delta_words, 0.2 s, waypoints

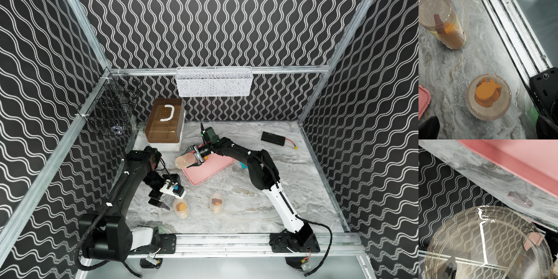R -131 782 487, -88 36 -30, 45 49 -74, 63. L -154 714 266, 48 85 -22, -42 0 -91, 92. Camera 893, -1 78 63, 100 1 0

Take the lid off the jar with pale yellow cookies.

R right 45 up 26 near 5 tipaway 22 ccw 8 tipleft 8 close 13 L right 0 open 1
